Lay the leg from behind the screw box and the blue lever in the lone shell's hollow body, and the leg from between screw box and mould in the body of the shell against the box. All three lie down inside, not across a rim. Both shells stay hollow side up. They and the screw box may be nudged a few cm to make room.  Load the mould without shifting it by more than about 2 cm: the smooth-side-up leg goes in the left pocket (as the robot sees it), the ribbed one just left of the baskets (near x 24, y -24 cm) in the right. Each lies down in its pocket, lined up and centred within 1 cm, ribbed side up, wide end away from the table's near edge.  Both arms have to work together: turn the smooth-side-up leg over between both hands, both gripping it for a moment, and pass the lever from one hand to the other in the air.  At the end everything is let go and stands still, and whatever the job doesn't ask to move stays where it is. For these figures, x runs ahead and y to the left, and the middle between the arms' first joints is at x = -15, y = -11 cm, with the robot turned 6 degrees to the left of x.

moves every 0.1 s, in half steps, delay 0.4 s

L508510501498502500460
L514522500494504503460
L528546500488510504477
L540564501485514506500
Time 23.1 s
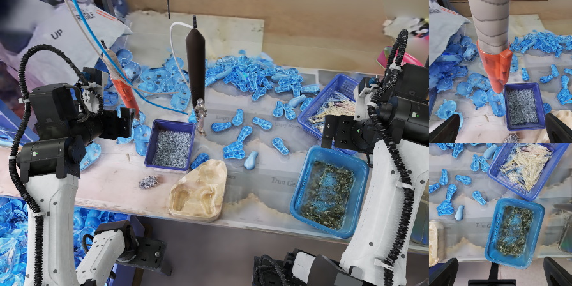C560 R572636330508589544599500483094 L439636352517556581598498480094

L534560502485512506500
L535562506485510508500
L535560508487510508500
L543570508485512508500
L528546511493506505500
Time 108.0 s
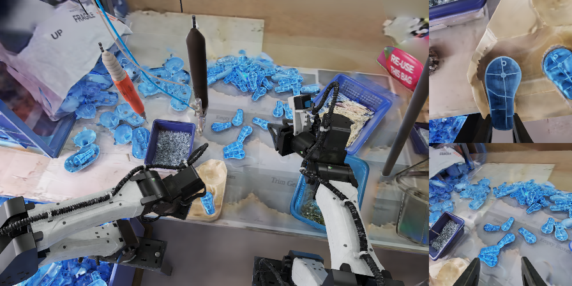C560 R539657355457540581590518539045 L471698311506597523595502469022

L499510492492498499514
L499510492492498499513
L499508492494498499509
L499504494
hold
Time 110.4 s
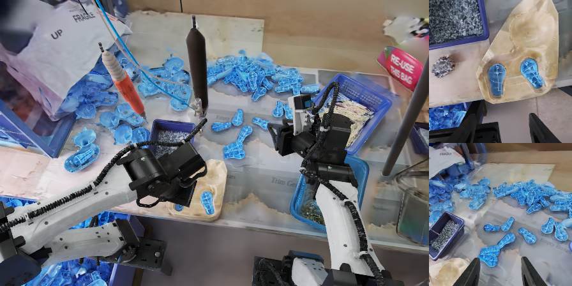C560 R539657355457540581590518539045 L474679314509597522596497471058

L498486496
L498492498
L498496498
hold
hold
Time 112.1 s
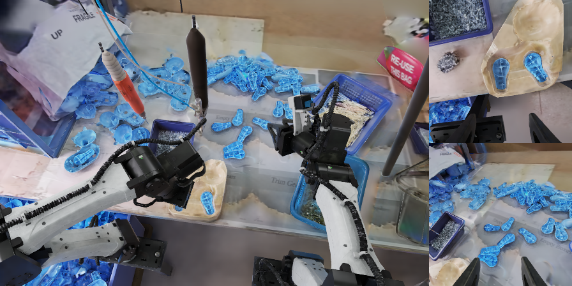C560 R539657355457540580590518539045 L472678313507598520595500469058

done
